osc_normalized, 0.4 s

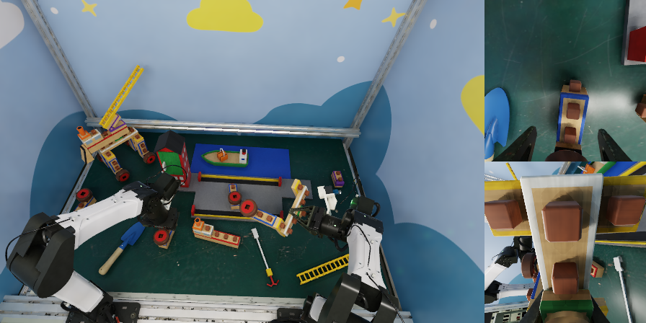R 255 -246 196, 45 84 -29, 13 -38 -92, 31. L 270 170 60, 16 -1 -99, -9 -100 -1, 61. Camera -115 -76 901, 62 -1 -78, 3 -100 3

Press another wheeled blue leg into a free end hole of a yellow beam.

[0.000, 0.000, 0.000, 0.000, 0.000, 0.000, 1.00, 0.031, -0.012, -0.145, -0.014, 0.013, -0.136, -0.32]
